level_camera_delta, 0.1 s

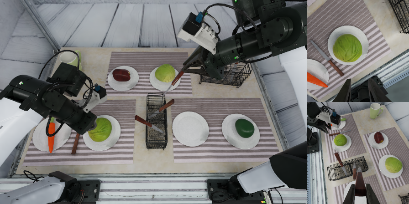R 92 342 292, -70 69 19, 30 4 95, 17. L -211 521 195, 13 99 9, 82 -6 -57, 29. Camera 712, 0 88 47, 100 0 0

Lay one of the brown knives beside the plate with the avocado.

R532489503507520505496 L535469520506515496501
